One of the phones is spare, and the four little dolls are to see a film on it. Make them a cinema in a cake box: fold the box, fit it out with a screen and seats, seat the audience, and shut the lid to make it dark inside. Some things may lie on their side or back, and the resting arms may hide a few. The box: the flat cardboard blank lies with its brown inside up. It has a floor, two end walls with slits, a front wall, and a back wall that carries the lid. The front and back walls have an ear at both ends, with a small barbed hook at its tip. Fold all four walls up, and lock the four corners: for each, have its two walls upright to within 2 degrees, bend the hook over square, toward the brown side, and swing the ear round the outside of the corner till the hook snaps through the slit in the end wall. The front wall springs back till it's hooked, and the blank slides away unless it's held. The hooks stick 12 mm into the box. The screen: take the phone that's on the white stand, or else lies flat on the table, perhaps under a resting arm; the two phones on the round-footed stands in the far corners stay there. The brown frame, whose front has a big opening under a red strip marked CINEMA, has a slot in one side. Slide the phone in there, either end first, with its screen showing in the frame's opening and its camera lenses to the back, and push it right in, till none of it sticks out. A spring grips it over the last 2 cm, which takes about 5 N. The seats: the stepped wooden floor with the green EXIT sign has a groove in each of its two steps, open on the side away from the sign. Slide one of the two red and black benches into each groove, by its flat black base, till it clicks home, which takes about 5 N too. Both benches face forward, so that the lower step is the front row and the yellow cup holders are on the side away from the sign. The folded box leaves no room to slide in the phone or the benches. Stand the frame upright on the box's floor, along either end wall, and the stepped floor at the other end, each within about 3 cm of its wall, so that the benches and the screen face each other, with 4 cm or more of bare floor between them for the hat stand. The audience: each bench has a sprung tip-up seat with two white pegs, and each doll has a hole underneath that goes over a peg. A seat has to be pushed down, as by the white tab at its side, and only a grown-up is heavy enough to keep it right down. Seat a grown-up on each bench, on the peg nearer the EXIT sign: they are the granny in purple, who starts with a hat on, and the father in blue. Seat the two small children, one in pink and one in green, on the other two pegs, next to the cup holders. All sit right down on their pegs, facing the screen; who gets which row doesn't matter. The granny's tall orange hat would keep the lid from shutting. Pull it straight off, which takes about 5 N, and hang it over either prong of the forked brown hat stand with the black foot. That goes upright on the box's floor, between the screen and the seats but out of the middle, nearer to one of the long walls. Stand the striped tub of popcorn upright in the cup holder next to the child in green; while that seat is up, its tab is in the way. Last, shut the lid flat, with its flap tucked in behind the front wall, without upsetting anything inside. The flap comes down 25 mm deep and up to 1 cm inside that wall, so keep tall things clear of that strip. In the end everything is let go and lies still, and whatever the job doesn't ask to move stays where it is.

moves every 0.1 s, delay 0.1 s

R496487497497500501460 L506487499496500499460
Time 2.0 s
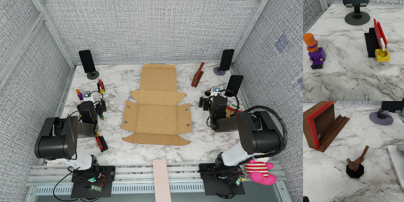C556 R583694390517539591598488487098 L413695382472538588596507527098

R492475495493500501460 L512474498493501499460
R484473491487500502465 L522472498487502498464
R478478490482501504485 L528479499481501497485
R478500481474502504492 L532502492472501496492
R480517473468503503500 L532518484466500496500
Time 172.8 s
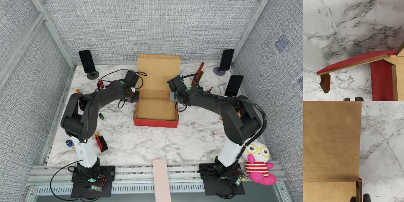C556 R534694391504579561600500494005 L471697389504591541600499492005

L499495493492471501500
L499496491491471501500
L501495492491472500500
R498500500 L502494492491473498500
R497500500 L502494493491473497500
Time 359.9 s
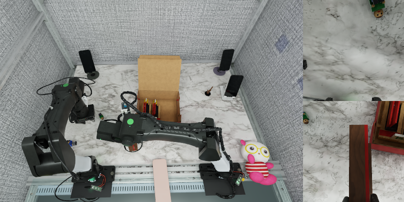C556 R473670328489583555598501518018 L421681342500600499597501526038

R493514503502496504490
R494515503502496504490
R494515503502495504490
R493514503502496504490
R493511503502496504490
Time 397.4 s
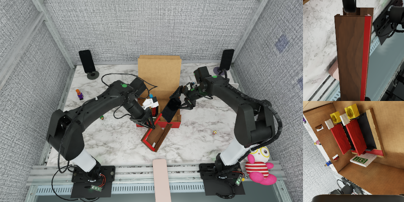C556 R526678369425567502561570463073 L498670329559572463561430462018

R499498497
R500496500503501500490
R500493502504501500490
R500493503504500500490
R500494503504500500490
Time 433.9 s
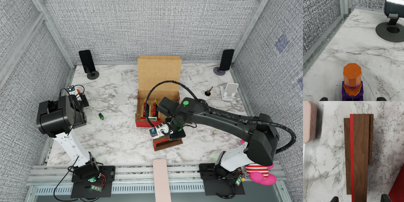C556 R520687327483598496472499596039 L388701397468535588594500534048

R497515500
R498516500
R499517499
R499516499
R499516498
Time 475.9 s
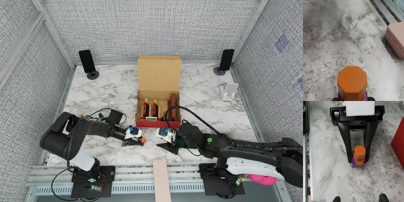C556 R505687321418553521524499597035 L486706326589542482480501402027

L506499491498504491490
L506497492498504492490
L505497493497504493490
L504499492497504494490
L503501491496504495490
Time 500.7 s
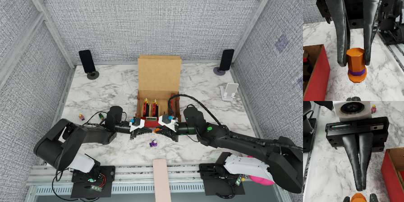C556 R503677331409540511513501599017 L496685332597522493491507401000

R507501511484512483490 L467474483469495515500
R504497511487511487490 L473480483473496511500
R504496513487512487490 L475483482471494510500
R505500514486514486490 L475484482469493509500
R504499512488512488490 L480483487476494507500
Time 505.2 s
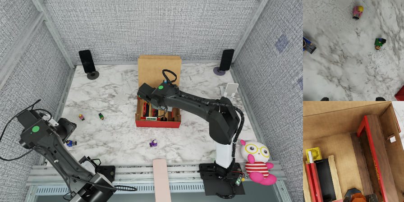C556 R515683370524584549596488474017 L409669327498587548556461573046

L476531495484473495500
L476531495485473496500
L477531495485473497500
L477531495485472498500
L478530494485472499500
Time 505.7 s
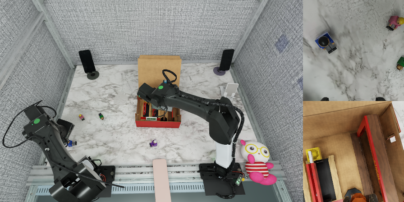C556 R515683370524584549596488474017 L402680328493595530530473592046

L478530494485472501500
L483521493488479501500
L485519493489481502500
L486518492490482503500
L487520492489483502500
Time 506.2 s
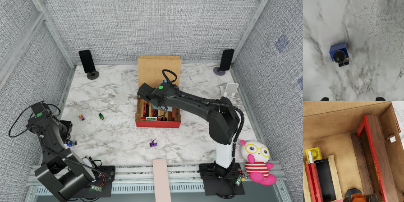C556 R515683370524584549596488474017 L396689329489598515505486599046

L491516491491487501500
L492514492491488501500
L493513491492490501500
L494515491491490501500
L495514490491490501500
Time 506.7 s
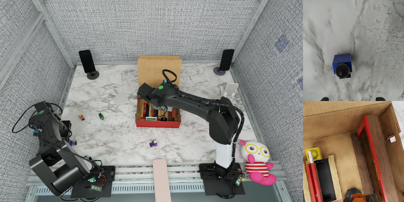C556 R515683370524584549596488474017 L393693329486599507491491599046

L495514490491491501500
L495514490491491501500
L496512489491492500500
L498509489492495500500
L499507489493496500500
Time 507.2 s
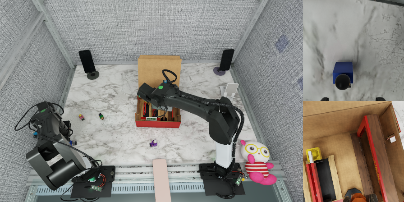C556 R515683370524584549596488474017 L391696329485599502482495598046

L500505490493498500500
L501505490493498500500
L501505490493499499500
L501505490494499499500
L502503491496499499500
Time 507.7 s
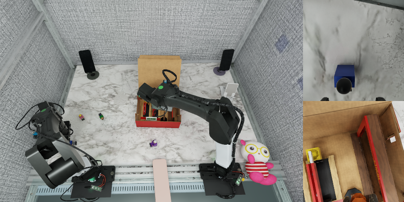C556 R515683370524584550596488474017 L391697329484599499480497598046

L502502493497500499500
L502501495
L502500498
hold
hold
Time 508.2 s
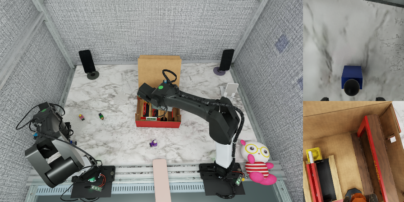C556 R515683370524584550596488474017 L391698327484599496480501598046

hold
hold
R500506500
R500512500500499500490
R500518500
R502523498
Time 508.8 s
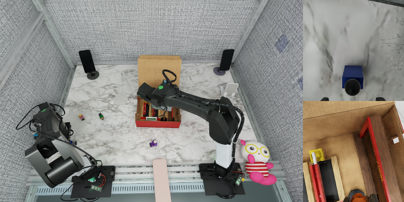C556 R514684371522583551596490474017 L391698327484599496480501598046

R503523497
R502522498
R503521498
R503520498499499497490
R504518497498499497490
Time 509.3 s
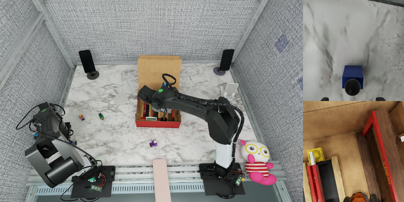C556 R514688371521583551596491474017 L391698327484599496480501598046

R504515497498499497490
R505514497498499496490
R505514497498499496490
R506515496498500496490
R506517495498500496490
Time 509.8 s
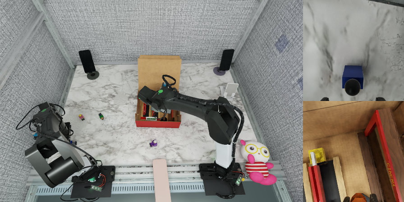C556 R514689371521583552596492475017 L391698327484599496480501598046

R505516495498500496490
R503514496498500497490
R503514496
R503514495499500497490
R503515494499500497490
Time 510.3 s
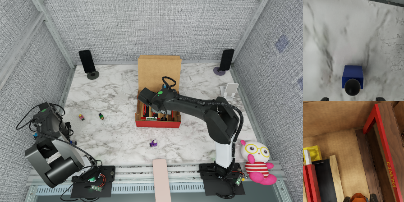C556 R514691370522583551596490475017 L391698327484599496480501598046

R502516494
R502517494
R503517494
R503515495
R503514496
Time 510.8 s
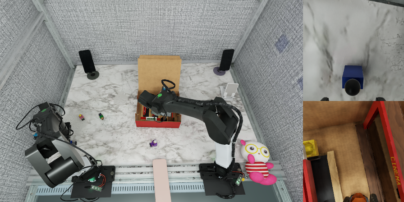C556 R514694369522583551597489476017 L391698327484599496480501598046

R503515496
R503514496
R503512496
R503509497
R504508497
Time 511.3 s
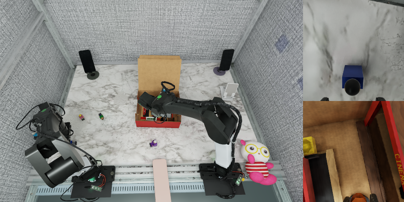C556 R514696369522583551597490476017 L391698327484599496480501598046

R504508496
R503507497
R503505499
R502502500
R502501500
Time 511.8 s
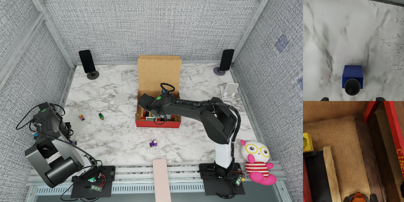C556 R514698368523583550596489475017 L391698327484599496480501598046

R502501500
R502501500
R502501500
R502501499
hold
hold
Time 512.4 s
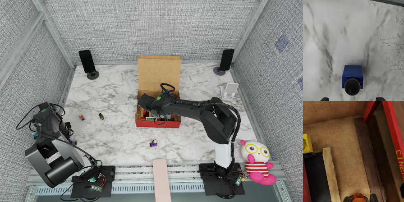C556 R515698368523583551596489475017 L391698327484599496480501598046

hold
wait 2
R501500499499499500514
R501500499499499500510
R500500500499499500507
R498497501
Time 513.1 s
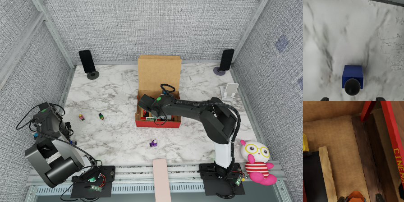C556 R516699367525583550596487475027 L391698327484599496480501598046

R497497502
R496497502
R495482497
R494467493
R492454490
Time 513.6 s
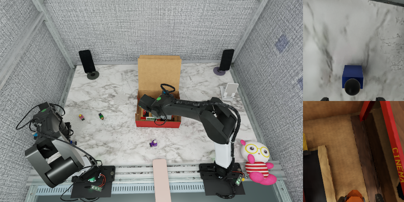C556 R515697367525583550596486476027 L391698327484599496480501598046

R492447487501500503500
R497458489501501503500
R502471492501502503500
R505483495501503502500
R503487497501502503500
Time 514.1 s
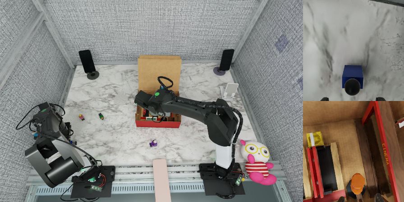C556 R513687364524583549596485477027 L391698327484599496480501598046

R500487499502502504500
R498487499502502504500
R498488500502502504500
R498490500502501503500
R498494500
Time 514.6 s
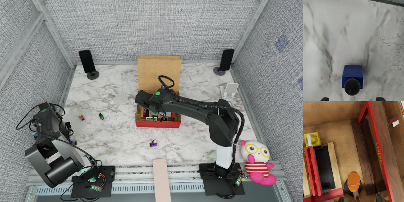C556 R513685364524583550596487476027 L391698327484599496480501598046

R499498500
hold
hold
hold
R497499494496493497522
R496498488493486494522
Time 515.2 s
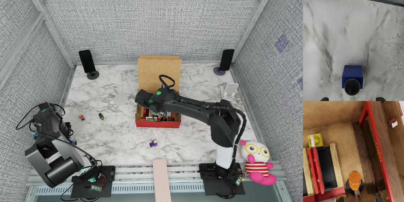C556 R513683364523583550596488476036 L391698327484599496480501598046

R494497482489480491513
R495496479488477489500
R496496478487475489500
R497497478487474489500
R498498477486474489500
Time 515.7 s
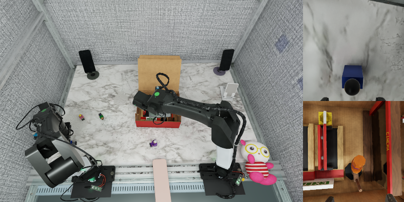C556 R510682358520587546598479499048 L391698327484599496480501598046

R497499477486473490500
R496499477487473491500
R496500477487473491500
R496500477487472491500
R495500477487472492500
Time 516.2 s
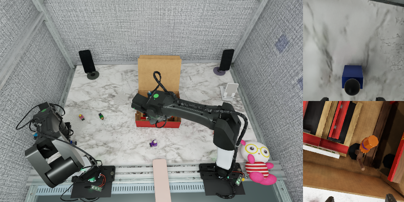C556 R508681349516592537589471535048 L391698327484599496480501598046

R496501477487472492500
R496501476488472493500
R496502477488471494500
R496503477488471494500
R497506479488471494500
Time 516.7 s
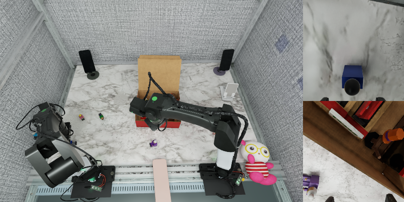C556 R506681343512595530573471562048 L391698327484599496480501598046

R498509479488471494500
R498511479488471495500
R499513479488470495500
R499516480488470495500
R499518481489470496500
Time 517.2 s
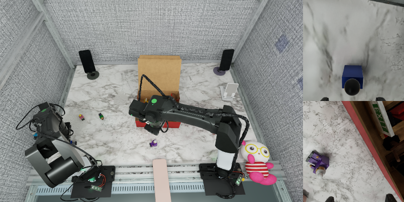C556 R504682337508597522548477585048 L391698327484599496480501598046

R498520482489470497500
R498522482489469498500
R496522483489469499500
R496523484489469500500
R496517487492477501500
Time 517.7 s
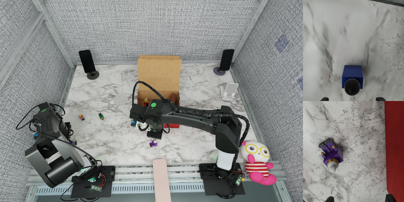C556 R504688332506599513516486598048 L391698327484599496480501598046

R497517488492478501500
R497516488493479501500
R498517488493480500500
R500514490494485500500
R500513490494486500500
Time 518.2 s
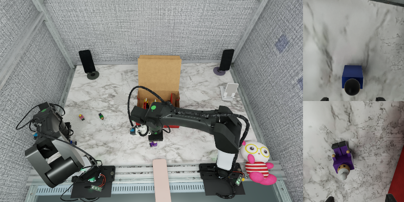C556 R502692330502600508492493599048 L391698327484599496480501598046

R501515490494486500500
R501516489493485500500
R501516489493484500500
R501514490494487500500
R502513491495490500500
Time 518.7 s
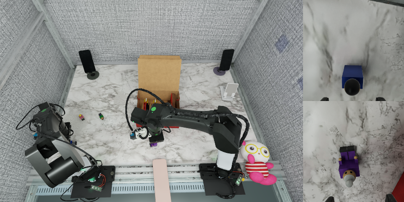C556 R501694329500600505480495598048 L391698327484599496480501598046

R503511492495493499500
R503510493496495499500
R503509494496496499500
R503509494496497499500
R503507494497498499500
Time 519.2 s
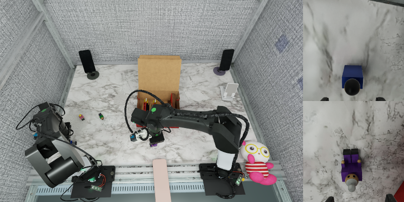C556 R501696328499600503474497597048 L391698327484599496480501598046

R502505496
R501503498
R501502499
hold
hold
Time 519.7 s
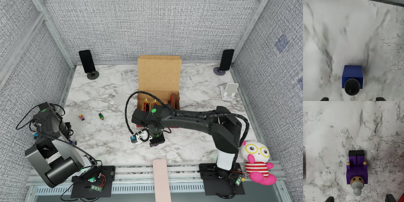C556 R502697327499600501473499596048 L391698327484599496480501598046

hold
hold
R500509500500499499500
R500515500
R500519500
R499517501
